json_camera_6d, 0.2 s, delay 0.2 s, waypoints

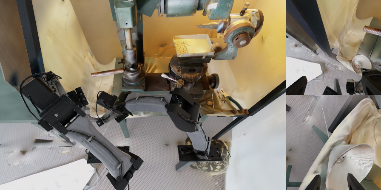R -143 95 831, -24 21 95, -58 -81 3, 45. L -288 22 583, -33 -14 94, 87 -42 24, 92. Camera 823, -2 -53 -85
{"right": {"position": [-0.143, 0.095, 0.831], "rotation": [-0.777, 0.544, -0.317, -0.583, -0.812, 0.035], "gripper": 0.045}, "left": {"position": [-0.288, 0.022, 0.583], "rotation": [-0.363, -0.896, -0.257, 0.873, -0.424, 0.242], "gripper": 0.092}}

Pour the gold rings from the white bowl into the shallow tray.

{"right": {"position": [-0.138, 0.101, 0.853], "rotation": [-0.788, 0.533, -0.308, -0.576, -0.815, 0.061], "gripper": 0.045}, "left": {"position": [-0.288, 0.023, 0.583], "rotation": [-0.366, -0.896, -0.251, 0.873, -0.424, 0.239], "gripper": 0.092}}
